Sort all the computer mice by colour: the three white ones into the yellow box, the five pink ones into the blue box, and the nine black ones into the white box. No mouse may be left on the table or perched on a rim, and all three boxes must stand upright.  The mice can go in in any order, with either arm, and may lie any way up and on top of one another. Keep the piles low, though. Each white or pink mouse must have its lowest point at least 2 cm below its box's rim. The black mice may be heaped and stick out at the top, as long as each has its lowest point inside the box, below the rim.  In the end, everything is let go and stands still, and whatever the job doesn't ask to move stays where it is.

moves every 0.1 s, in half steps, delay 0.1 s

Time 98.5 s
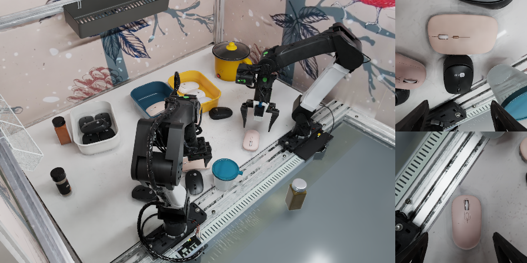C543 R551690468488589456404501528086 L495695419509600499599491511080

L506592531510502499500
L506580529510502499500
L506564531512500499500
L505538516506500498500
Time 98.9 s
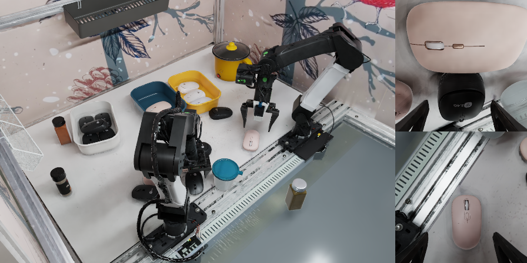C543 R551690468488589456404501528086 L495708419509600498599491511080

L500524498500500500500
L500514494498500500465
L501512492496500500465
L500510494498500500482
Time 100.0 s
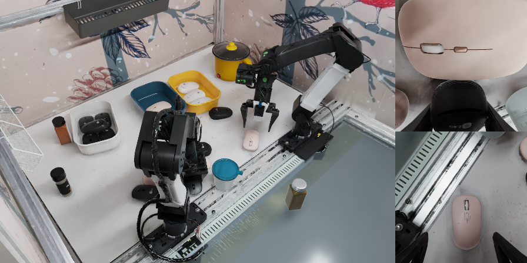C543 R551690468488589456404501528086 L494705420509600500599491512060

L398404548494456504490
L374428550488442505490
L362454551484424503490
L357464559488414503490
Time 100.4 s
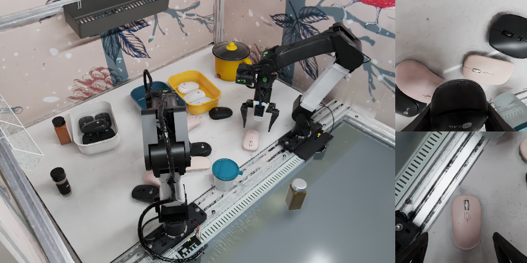C543 R551690468488589456404501528086 L475691432509600502590491543060

L361464563492404505490
L364464566494398506490
L366464566496392506490
L367466564496388504490
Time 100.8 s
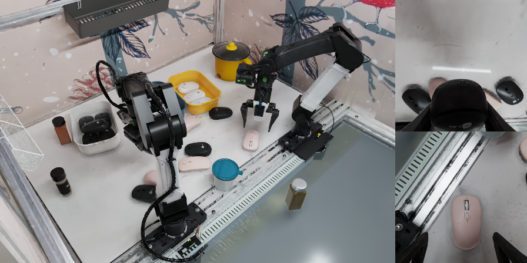C543 R551690468488589456404501528086 L452686445506600505558492581060

L360466565498384502490
L356468567498384502490
L352474567498388500490
L352480567498394498490
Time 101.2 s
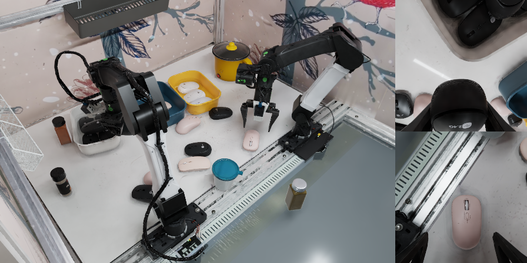C543 R551690468488589456404501528086 L428680459502599510507490599060

L378516551496414498490
L405550535494432496490
L453564506490456495490
L476558500492474497490
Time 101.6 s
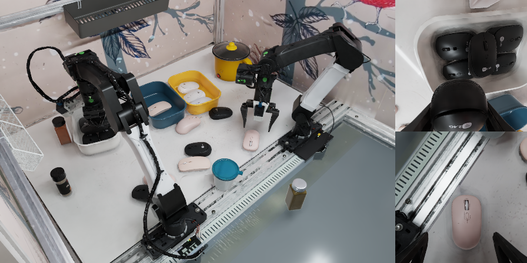C543 R551690468488589456404501528086 L411683468500599512474489596060

L486530499496486502490
L486516501498490504490
L486508501498492506490
L488510501498494504490
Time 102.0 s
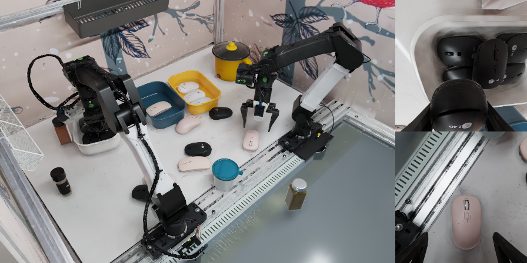C543 R551690468488589456404501528086 L410687468501599510468491594060

L488510499498494504490
L488510499498494504490
L490510499496494504490
L490510497496494504490
L490510497496494504490
L490510497496496504490
L490510497496496504490
L490510497496496504490
L490510497496496504490
L484524499498496506490
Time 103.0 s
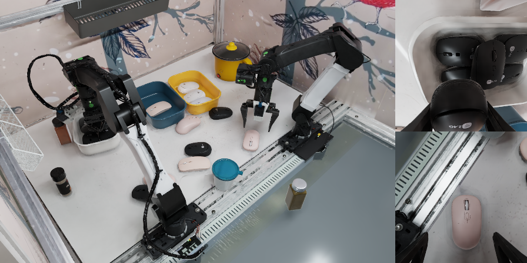C543 R551690468488589456404501528086 L410687468501599510467491594060

L482538499500496506490
L484556499
L484558501
L486546505
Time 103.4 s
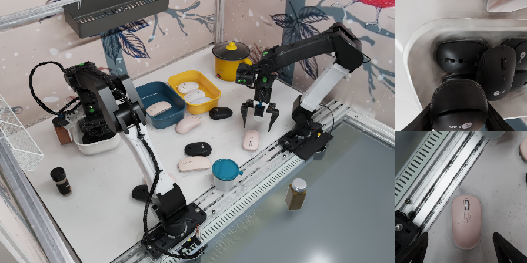C543 R551690468488589456404501528086 L409695466501600508466492594060

L487538507
L490528505502498504490
L492520501
L492512501500498502514
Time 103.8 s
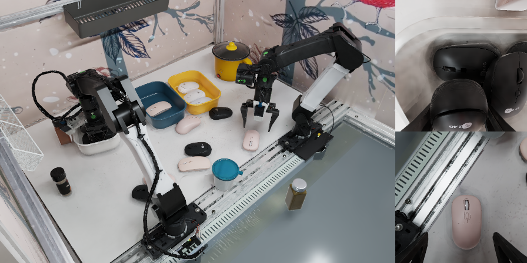C543 R551690468488589456404501528086 L409699467500600509466492594060

L494510502500498502508
L494508502500498502505
L494506502
L494506504
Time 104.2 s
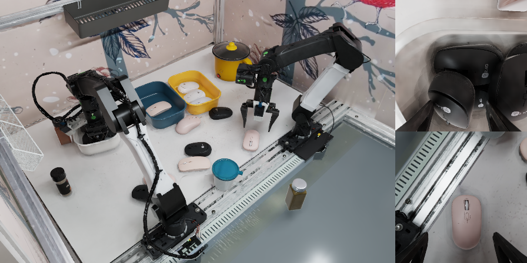C543 R551690468488589456404501528086 L409700466500600509466492594068

L494506504
L494506504
L494482504
L496458504
L523408488498508500500
L555372468494518498500
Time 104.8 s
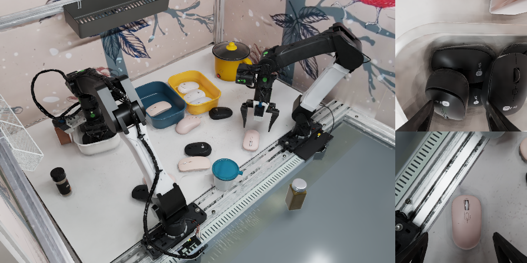C543 R551690468488589456404501528086 L408695468498599511466489593068

L590386457492552499507
L608398458496582506507
L619434463498608506500
L617470463496620504500
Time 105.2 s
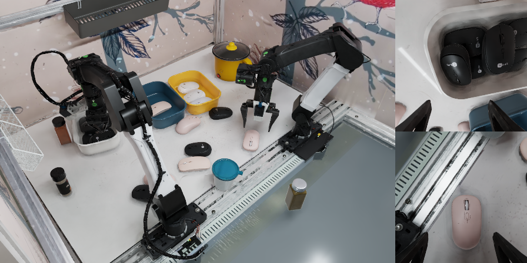C543 R551690468488589456404501528086 L420680462499600510494490599074

L605492464494624502500
L597494470498626502500
L592488477504628502500
L590482479508630501500
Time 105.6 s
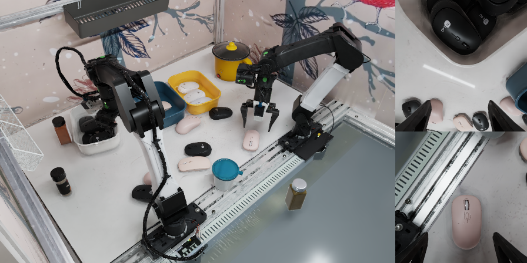C543 R551690468488589456404501528086 L435682455503600503549496587074

L588482481512630501500
L586484481512628499500
L588490479514628497500
L588490483514630497500
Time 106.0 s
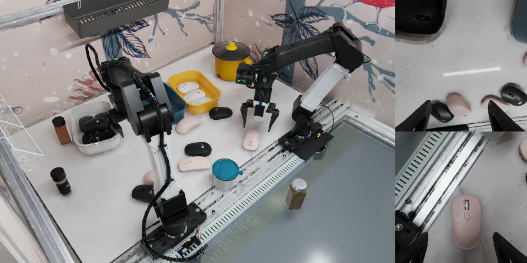C543 R551690468488589456404501528086 L447682450505600502590494544074

L588492481516630495500
L588492483518630495500
L590496479521628494500
L592498479523628494500
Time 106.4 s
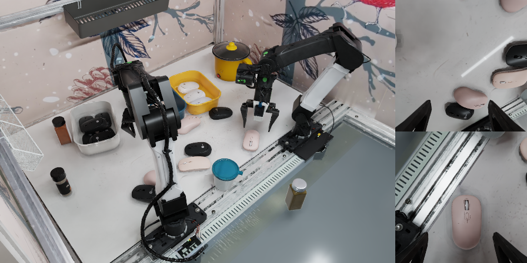C543 R551690468488589456404501528086 L458683445508600502598492484074

L594504479523628492500
L594510479525628490500
L598520480527626490500
L602526478527626488500
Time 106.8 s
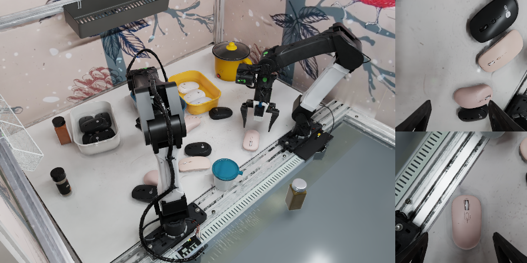C543 R551690468488589456404501528086 L469687441512599502572493430074

L600530482527614488500
L595534485527604486500
L577532488523578488500
L563526493517558487500
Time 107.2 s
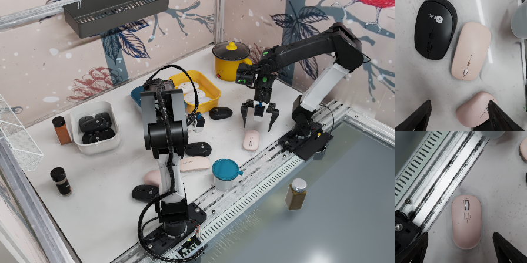C543 R551690468488589456404501528086 L482695436517599502527497404074

L542508501513536489500
L530498504511522489500
L524492502507514489500
L522492498505510490500
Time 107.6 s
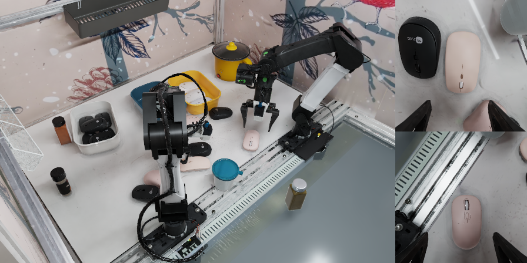C543 R551690468488589456404501528086 L484697437518598504515501401074

L522492496503508490500
L523492494503508490500
L523492494501506490500
L521492494501506490500
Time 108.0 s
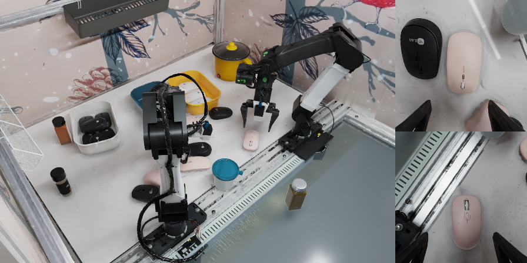C543 R551690468488589456404501528086 L484697437518598505515502401074

L521492492501506490500
L521492494501506490500
L523492494501506490500
L523492492501506490500
L521492494501506490500
L523492492501506490500
L523492494501506490500
L523492492501506490500
L521492492501506490500
L521492492501506490500
L523492494501506490500
L523492494501506490500
L521492494501506490500
L521492494501506490500
L523492492501506490500
L523492494501506490500
L521492494501506490500
L521492492501506490500
L523492492501506490500
L523492492501506490500
L521492494501506490500
L521492492501506490500
L523492492501506490500
L523492494501506490500
L523492494501506490500
L522516504505508490500
L521540516509508491500
L521564514509508491500
L521574512507508491500
L521562510507508491500
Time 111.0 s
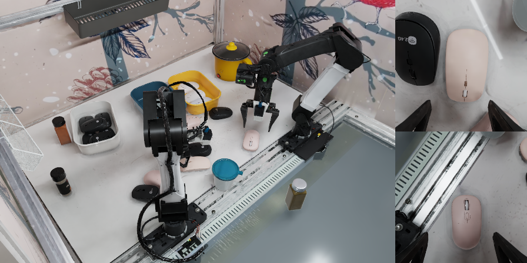C543 R551690468488589456404501528086 L484706437518598505514502401074

L521548512509508491500
L522528504505506490500
L523516490499506490500
L523512486497506490468
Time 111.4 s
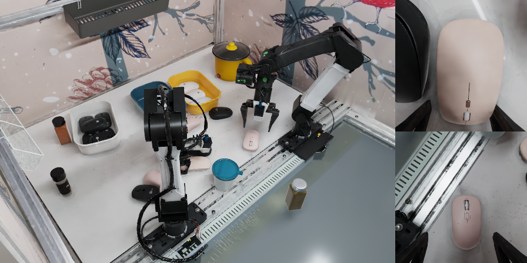C543 R551690468488589456404501528086 L484711438518598506514504401074

L523512486497506490468
L521512492499506490482
L521512490499506492488
L521512490499506490488
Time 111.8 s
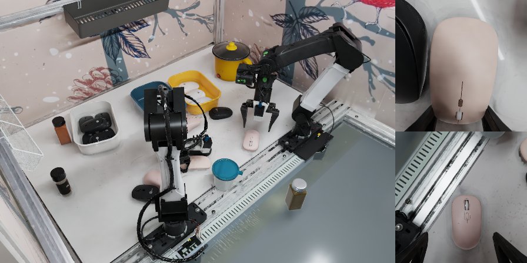C543 R551690468488589456404501528086 L484711437518598505514503401055

L521512490499506490488
L518478495501506492490
L518444499503506492490
L507400519496498494490
L493362536492490497490
L474354574496478502490
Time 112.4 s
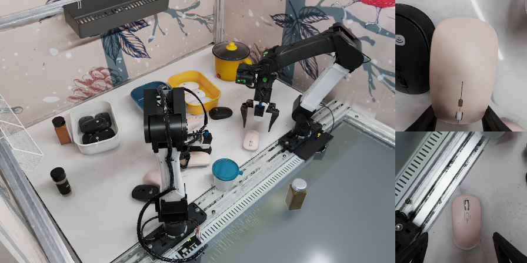C543 R551690468488589456404501528086 L484704441518598507514504401055

L459372585491466507490
L443418606491458509490
L436448625493452509490
L431478637499452510490
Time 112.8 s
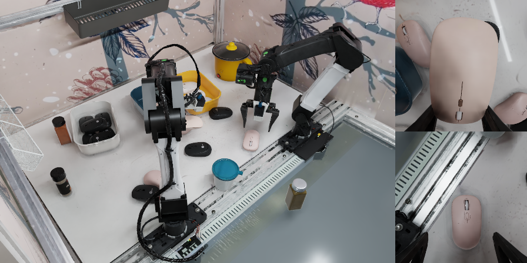C543 R551690468488589456404501528086 L475683465510598514531511406055

L428492645503452510490
L435506631503458508490
L443514618504464506490
L460514577500476502490
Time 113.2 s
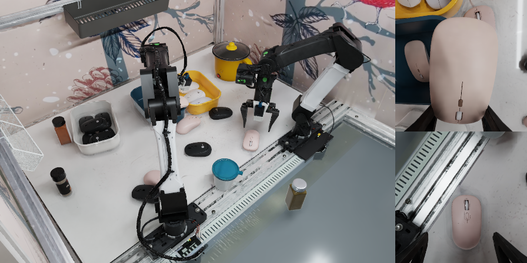C543 R551690468488589456404501528086 L463685491500598519550517415055

L476508544498484500490
L493498511496490498490
L502490500498494496490
L504488496
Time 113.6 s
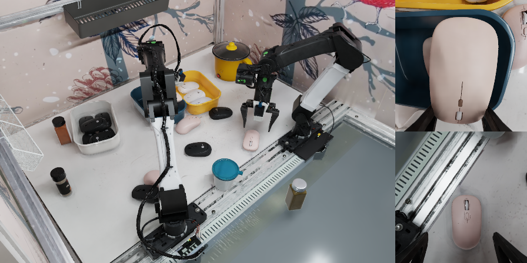C543 R551690468488589456404501528086 L460688497497598519555517418055

L504490498
L504490500
L504490500
L504490500
L506490500
L506490500
L506490500
L506490500
L506490500
L506490500
L504510498487502493490
L504532498471502492490
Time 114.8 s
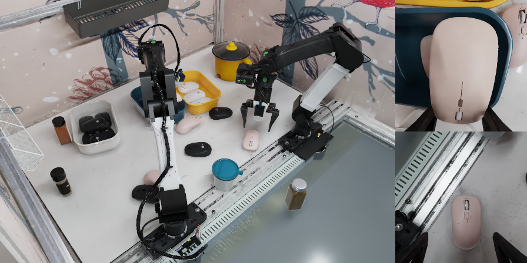C543 R551690468488589456404501528086 L460688496497599516556515418055

L504560496471504492490
L508584479471504492490
L511574459475504492490
L508552481488502495490
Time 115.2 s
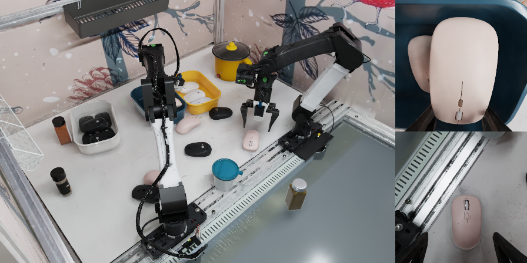C543 R551690468488589456404501528086 L460698497499600504556504417055

L504534494
L504516502
L504502504504502496514
L504492504504502496508
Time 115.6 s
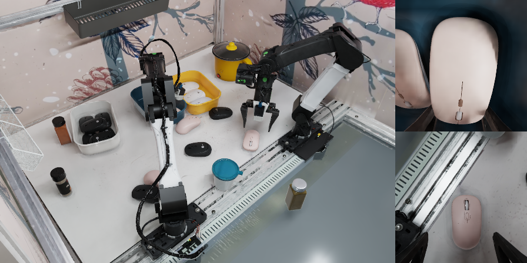C543 R551690468488589456404501528086 L460705495500600500556500417057

L502484504506502496505
L504484504504502496500
L504484502
L506482500
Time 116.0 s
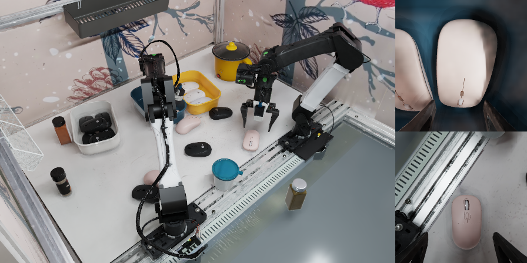C543 R551690468488589456404501528086 L460705496500600501556501417063

L506482500
L506454502508502499500
L506426502514502499500
L517380487518504497500
L528336472522506498500
L568360431509524483524
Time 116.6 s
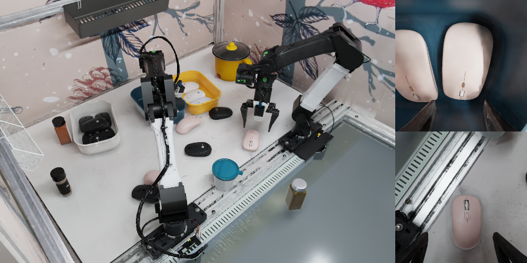C543 R551690468488589456404501528086 L460698496499600506556505417063

L604408398496540470524
L633474370491558457513
L651508365496570448500
L654512374513572443500
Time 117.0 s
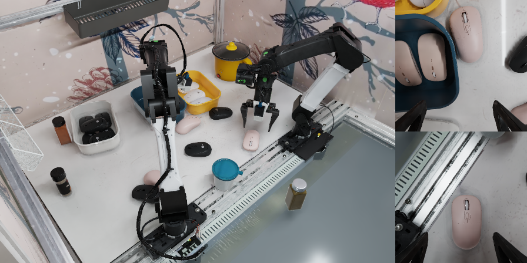C543 R551690468488589456404501528086 L473687476514599500540494408086

L649498391529572440500
L633500418536560449500
L619510437536550455500
L585524469527534466500
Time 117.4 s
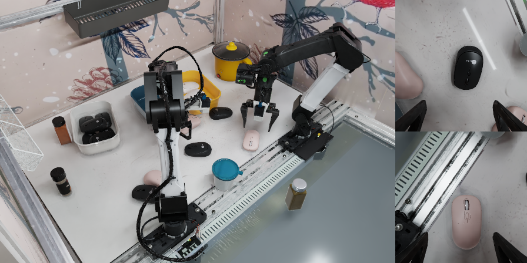C543 R551690468488589456404501528086 L491692457536593499511495401086

L557532490518520475500
L535516509513512483500
L527502508511508487500
L524496504507508489500
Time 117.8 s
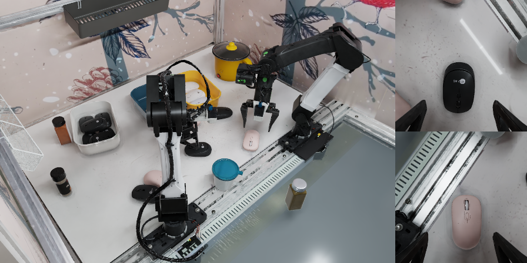C543 R551690468488589456404501528086 L495697456541591503505501400086

L522496496503506488500
L523496492501506488500
L523496490499506490500
L521496490499506490500
